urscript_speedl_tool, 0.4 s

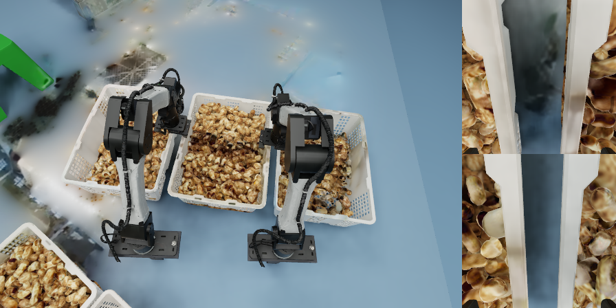R 186 876 515, 2 100 8, 99 0 -15, 80. L -192 880 580, 1 100 6, 99 0 -15, 79. Camera 1075, 2 87 49, 100 -2 0

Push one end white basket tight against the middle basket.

speedl(in_tool([0.011, 0.000, 0.068, -0.01, 0.04, -0.01]), a=5) # right
rq_move(27) # right
speedl(in_tool([0.003, -0.002, 0.061, -0.12, 0.01, -0.01]), a=5) # left
rq_move(5) # left
